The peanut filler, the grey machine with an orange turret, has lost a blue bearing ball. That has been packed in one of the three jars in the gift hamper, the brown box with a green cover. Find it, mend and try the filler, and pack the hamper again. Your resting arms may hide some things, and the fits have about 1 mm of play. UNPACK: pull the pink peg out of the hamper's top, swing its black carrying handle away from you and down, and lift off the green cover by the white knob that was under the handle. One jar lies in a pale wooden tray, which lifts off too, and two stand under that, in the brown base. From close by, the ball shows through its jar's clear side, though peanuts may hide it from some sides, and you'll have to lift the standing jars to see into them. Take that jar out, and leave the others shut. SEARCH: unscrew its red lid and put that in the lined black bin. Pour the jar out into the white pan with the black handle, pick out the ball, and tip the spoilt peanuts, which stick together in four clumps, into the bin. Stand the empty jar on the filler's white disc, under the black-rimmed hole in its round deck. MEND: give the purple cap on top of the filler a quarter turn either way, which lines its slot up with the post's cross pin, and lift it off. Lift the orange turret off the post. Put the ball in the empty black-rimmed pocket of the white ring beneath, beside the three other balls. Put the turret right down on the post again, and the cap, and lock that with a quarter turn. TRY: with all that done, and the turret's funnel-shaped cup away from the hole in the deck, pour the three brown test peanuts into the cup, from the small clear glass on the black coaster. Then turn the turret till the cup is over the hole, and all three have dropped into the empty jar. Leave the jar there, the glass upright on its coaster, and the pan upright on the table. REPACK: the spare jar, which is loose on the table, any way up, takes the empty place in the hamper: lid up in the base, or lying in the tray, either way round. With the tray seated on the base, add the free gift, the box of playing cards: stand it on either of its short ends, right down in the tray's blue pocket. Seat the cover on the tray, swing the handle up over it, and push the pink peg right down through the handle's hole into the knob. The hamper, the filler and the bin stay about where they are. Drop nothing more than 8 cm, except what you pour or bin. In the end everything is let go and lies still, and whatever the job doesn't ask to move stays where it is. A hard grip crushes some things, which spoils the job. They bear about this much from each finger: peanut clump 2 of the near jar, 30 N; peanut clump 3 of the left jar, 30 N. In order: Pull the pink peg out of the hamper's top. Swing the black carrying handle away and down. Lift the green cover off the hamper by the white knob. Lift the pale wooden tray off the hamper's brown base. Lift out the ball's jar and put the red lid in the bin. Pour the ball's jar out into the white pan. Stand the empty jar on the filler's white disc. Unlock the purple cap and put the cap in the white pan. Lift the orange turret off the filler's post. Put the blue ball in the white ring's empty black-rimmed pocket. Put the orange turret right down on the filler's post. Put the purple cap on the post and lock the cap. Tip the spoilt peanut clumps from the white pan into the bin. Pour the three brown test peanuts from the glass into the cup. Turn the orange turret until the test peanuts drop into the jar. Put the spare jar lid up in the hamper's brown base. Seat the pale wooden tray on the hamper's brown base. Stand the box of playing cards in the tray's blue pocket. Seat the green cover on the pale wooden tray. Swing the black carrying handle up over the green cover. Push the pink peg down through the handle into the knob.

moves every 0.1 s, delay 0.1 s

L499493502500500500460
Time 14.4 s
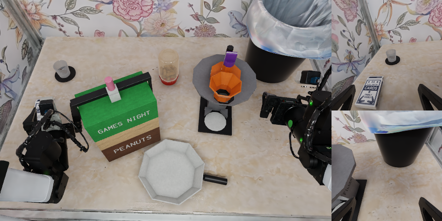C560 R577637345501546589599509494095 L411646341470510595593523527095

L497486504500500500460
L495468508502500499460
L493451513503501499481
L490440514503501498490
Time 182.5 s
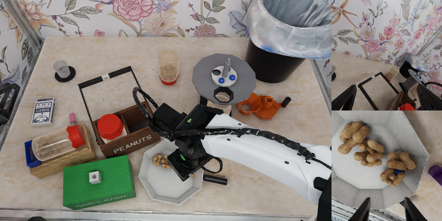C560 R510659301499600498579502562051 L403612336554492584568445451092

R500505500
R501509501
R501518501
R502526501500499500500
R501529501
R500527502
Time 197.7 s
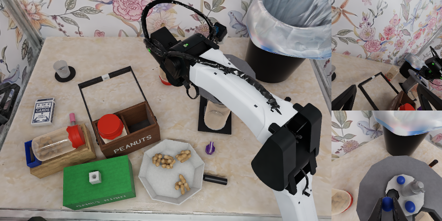C560 R529626364552559561576499436017 L403612336554492584568445452092

R508507503
R508507504
R504503505
R501503504
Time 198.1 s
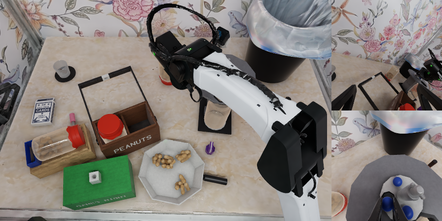C560 R532629364553559560576498435017 L403612336554492584568445452092

R501503504
R502506503
R503505503
R502504502
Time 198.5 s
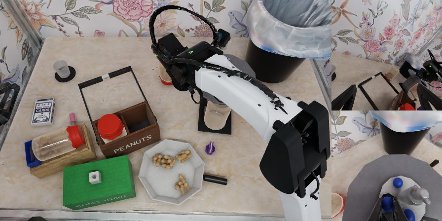C560 R533632364553559561576498435017 L403612336554492584568445452092

R500502502
R500502501
R500502501
R500502501
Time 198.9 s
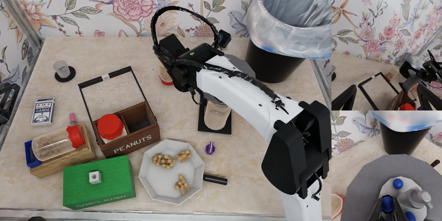C560 R533632365553559562576499435017 L403612336554492584568445452092

R500502501
R500502501500501500514
R500502501500501500506
R500502501
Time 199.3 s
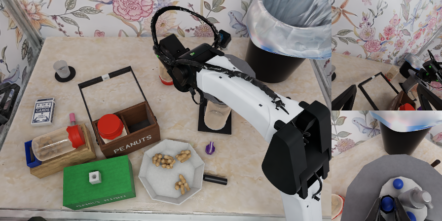C560 R533632365552559562576500435024 L403612336554492584568445452092

R502502499
R501502500
hold
hold
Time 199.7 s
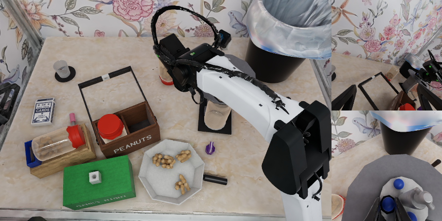C560 R533632365552559562576500435023 L403612336554492584568445452092

hold
hold
hold
R500502500
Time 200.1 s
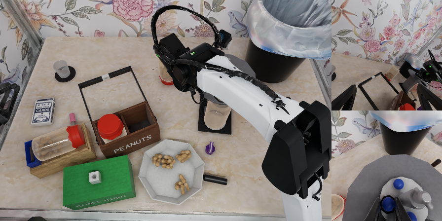C560 R533631365552559562576501435023 L403612336554492584568445452092

R500503500
R500502500
R500502500
hold
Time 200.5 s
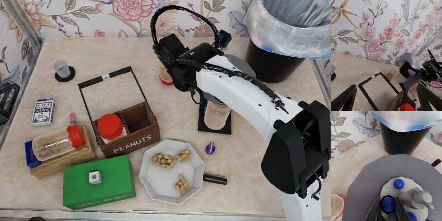C560 R533632365553559562576500435023 L403612336554492584568445452092

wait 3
R499496499
R497491498
R492480495
R487471492
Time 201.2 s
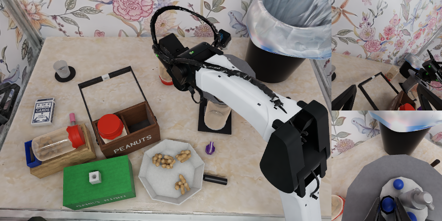C560 R533631365553559561575500434023 L403612336554492584568445452092

R484470490500499500500
R482475486498497500500
R488484481496493498500
R494490479495491498500
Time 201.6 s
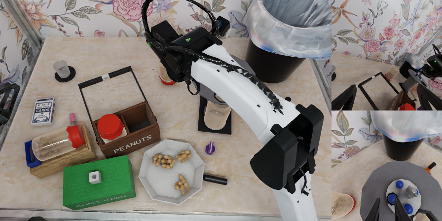C560 R530621364553558562576502435023 L403612336554492584568445452092

R502490474494486498500
R506479470496481501500
R509473467497475504512
R509473468498472507512
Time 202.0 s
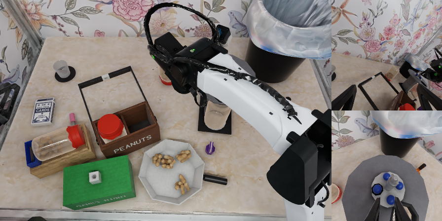C560 R535621354550560563583488445028 L403612336554492584568445452092

R510483471497469507507
R510492475496468507500
R514500480496467507500
R515503484497467508500
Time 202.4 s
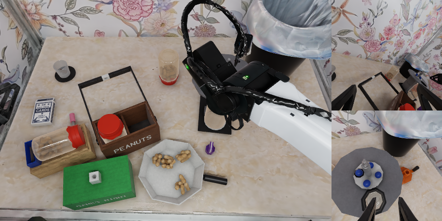C560 R543618343535564568593487464035 L403612336554492584568445452092

R503500492499473508500
R501502497501472509500
R503508500503471510500
R505511498502473509500
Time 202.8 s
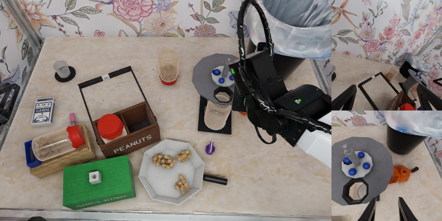C560 R552621338520569570598489483035 L403612336554492584568445452092

R506508502506473509500
R502506508509471510500
R504511508510470510500
R506511511511470509500
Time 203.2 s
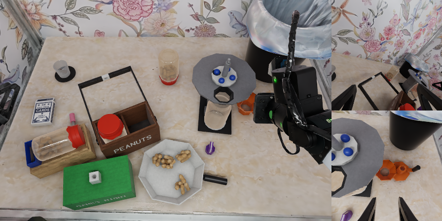C560 R563631336507572569600493498035 L403612336554492584568445452092

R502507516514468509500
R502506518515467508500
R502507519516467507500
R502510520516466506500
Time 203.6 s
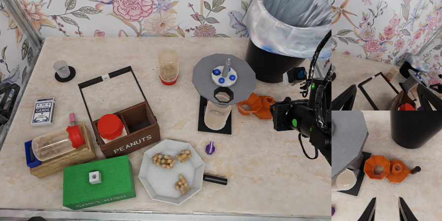C560 R574640338492571570599499513035 L403612336554492584568445452092

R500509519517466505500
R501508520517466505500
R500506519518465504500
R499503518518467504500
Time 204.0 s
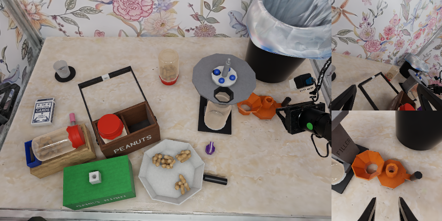C560 R583653342472569566594505534035 L403612336554492584568445452092

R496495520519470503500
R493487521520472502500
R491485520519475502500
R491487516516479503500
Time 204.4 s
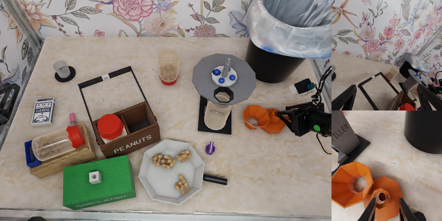C560 R586658346459566563585504552035 L403612336554492584568445452092

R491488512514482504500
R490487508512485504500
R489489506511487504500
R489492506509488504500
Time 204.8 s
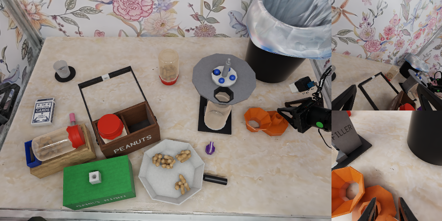C560 R587659349453562562580501560035 L403612336554492584568445452092

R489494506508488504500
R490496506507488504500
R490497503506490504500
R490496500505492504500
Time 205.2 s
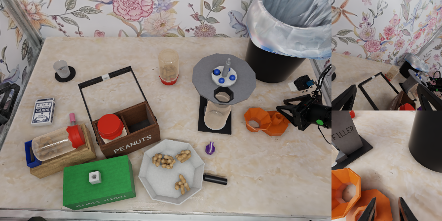C560 R586659351449560561577499564035 L403612336554492584568445452092

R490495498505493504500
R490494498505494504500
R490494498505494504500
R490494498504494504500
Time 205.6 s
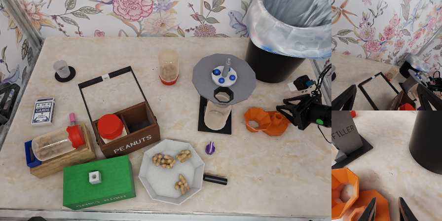C560 R587660351449560561576498565035 L403612336554492584568445452092

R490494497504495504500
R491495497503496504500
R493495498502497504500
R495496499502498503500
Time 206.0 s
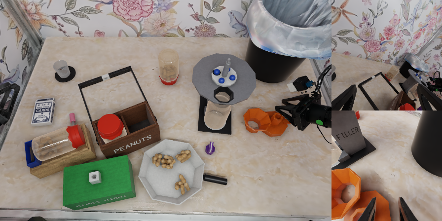C560 R585659351445558560573498568035 L403612336554492584568445452092

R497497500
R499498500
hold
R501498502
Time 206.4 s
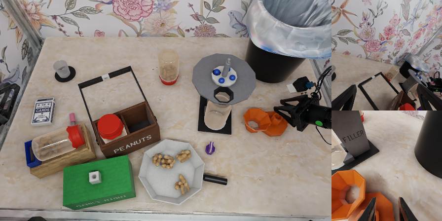C560 R584659350443556560572500569035 L403612336554492584568445452092

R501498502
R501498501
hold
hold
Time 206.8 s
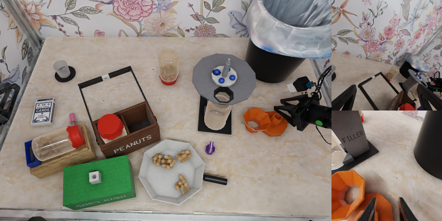C560 R584659351443556560572499569035 L403612336554492584568445452092

hold
R501497500
R501495500
R501489500
R501483500
R501476500
R501470501
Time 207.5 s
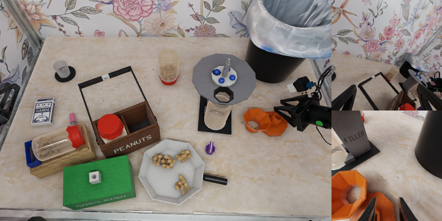C560 R584657350443556560572500569035 L403612336554492584568445452092

R498467497501499499500
R495468491
R494480481500497498500
R495491474499495498500
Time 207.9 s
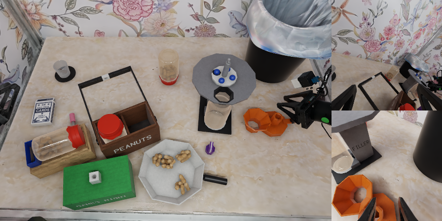C560 R583650348443556560572499569035 L403612336554492584568445452092

R500507474498494498500
R504517476497494499500
R506519481498494500500
R504518486498494500500
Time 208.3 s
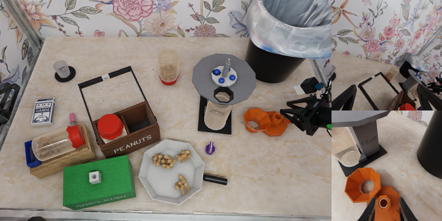C560 R584650342443558558570497572035 L403612336554492584568445452092

R502517488498495501500
R499512491498496501500
R499510492498496502500
R500510494498497502500
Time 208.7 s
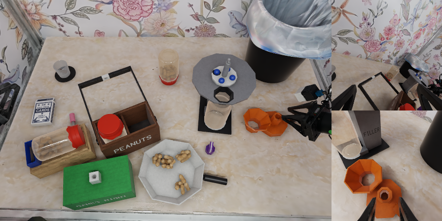C560 R585654340441559556567496574035 L403612336554492584568445452092

R502512494498497502500
R502511495498497502500
R502510496498497502500
R501507497499498502500
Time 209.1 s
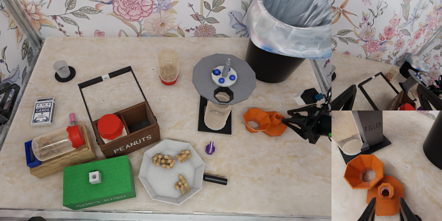C560 R586657338440559554565497576035 L403612336554492584568445452092

R500503498
hold
hold
hold
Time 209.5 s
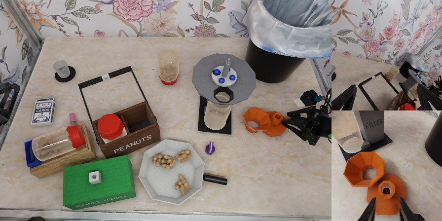C560 R586658338439559553565497576035 L403612336554492584568445452092

R497505501
R494510504
R492513506
R491514506
R489512506
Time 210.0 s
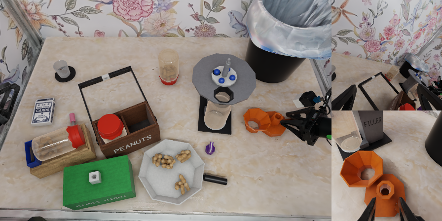C560 R586661339439558554565497576035 L403612336554492584568445452092

R490510506
R491510506
R494509505
R493509504
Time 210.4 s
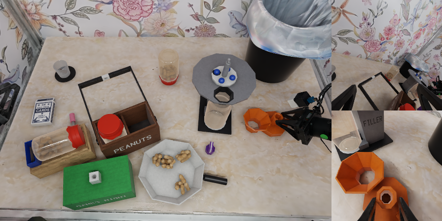C560 R584662340439558554564497577035 L403612336554492584568445452092

R493509504
R492508503497500501500
R494508502497500501500
R496506501497500501500
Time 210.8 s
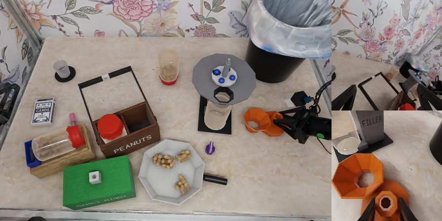C560 R582663342438557554564497577035 L403612336554492584568445452092

R497505501
R497504501
R497504501498500500495
R498503501498500500495
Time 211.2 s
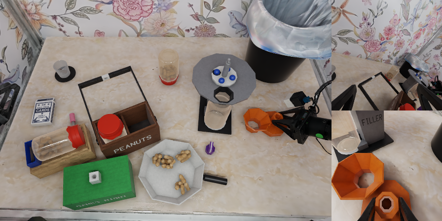C560 R582664342438558553564499577034 L403612336554492584568445452092

R499502501499500500495
R501501501499501499495
R501501501499501499495
R501500500500500499495
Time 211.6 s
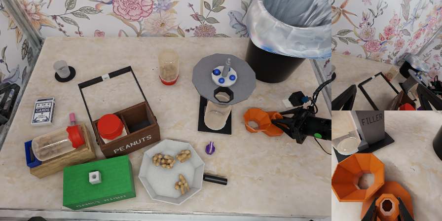C560 R581665342437558553564500577028 L403612336554492584568445452092

R501500500500500499495
R501500500500500499495
R501500500500500499508
hold
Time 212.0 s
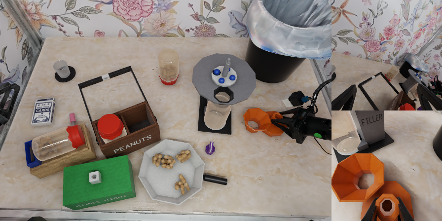C560 R581665342437558553564500577028 L403612336554492584568445452092

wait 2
R501497500
R500493500500500500500
R500486499
R500478499501500501500
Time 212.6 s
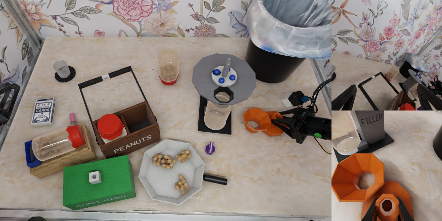C560 R581665342438558552564500577028 L403612336554492584568445452092

R500472498
R500467499504500501500
R500460498505499501500
R501457496505500501500
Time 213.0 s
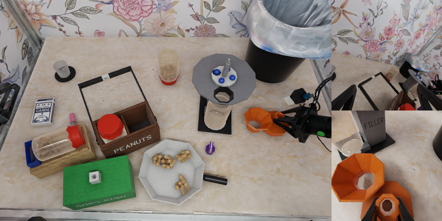C560 R581661341438560551565502576028 L403612336554492584568445452092

R500448490505500501500
R499440484505499501500
R496430480505499501500
R494425478504498501500
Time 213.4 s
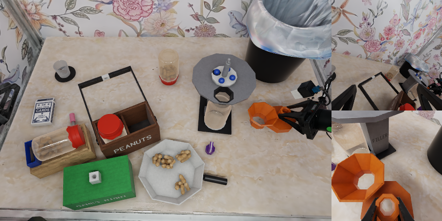C560 R581645338439559552564499576028 L403612336554492584568445452092

R485423482502497502500
R477425487501496503500
R468430496499495503500
R460434503498495504500
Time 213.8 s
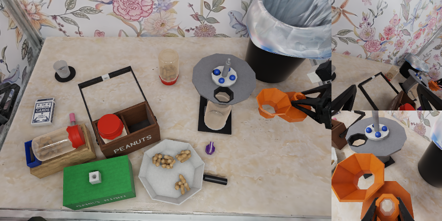C560 R577623336438559552562495578028 L403612336554492584568445452092

R455439511497496504500
R455445518497498504500
R454454526497500504500
R455461532496501504500
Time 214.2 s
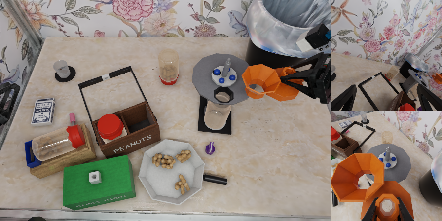C560 R563606340435559548556495583028 L403612336554492584568445452092

R461469532497502504500
R466473531499503503500
R471476528500503503500
R470478529501503502500
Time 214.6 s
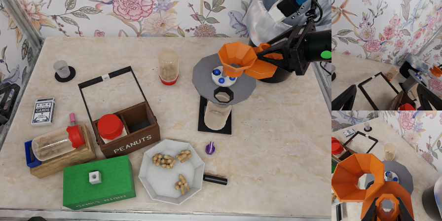C560 R548597351434561544555499584028 L403612336554492584568445452092

R469478530503502503500
R479484521502502503500
R484490518503502503500
R488492517504502502500
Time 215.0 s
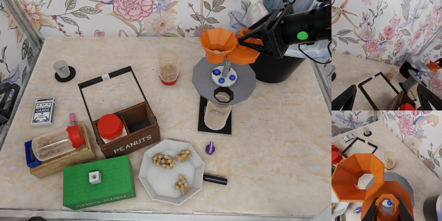C560 R540595357434561543555501583028 L403612336554492584568445452092

R489497516505501502500
R489500515506500502500
R494507512506500503500
R498513510506500503500
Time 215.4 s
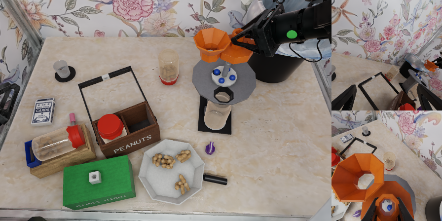C560 R537599360434562543556502583028 L403612336554492584568445452092

R499508507506500503500
R499496505509500503500
R499485505512500503500
R499484503512500503500
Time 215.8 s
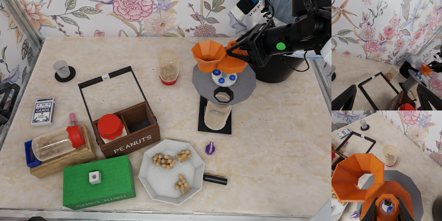C560 R537609361435564541557505582028 L403612336554492584568445452092

R499485503511500503500
R499486503510500503500
R498486503510499503500
R498487502509499503500
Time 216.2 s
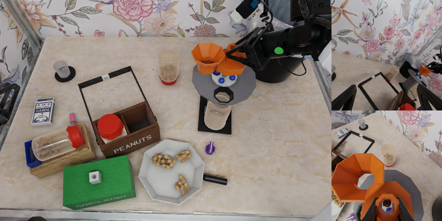C560 R537611362435563542557504582028 L403612336554492584568445452092

R498485502509499503500
R499483501509499503500
R499482501509499503500
R499480501509499503500
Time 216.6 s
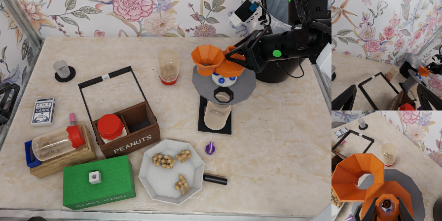C560 R537613362435563542557504582028 L403612336554492584568445452092

R499478501509499503500
R499478501509499503500
R499479501508499503500
R499485501506499502500
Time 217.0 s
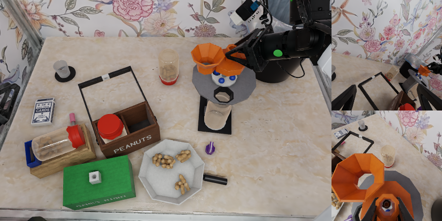C560 R537610362435561545557501582028 L403612336554492584568445452092

R499494501502499502500
hold
R499503500
R498504500
